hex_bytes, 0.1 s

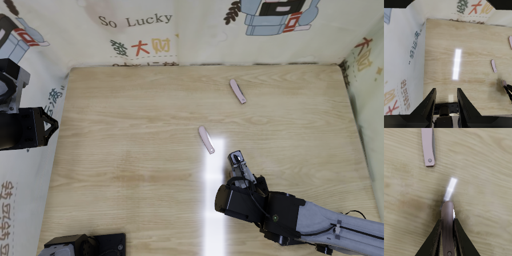R 134 670 47, -10 90 42, 94 -6 34, 24. L -296 432 139, 5 92 38, 100 -8 6, 40. Camera 705, 0 95 30, 100 0 0

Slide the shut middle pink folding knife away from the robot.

93A8838BF84678D73EEAF77F9168C27D777B79B932
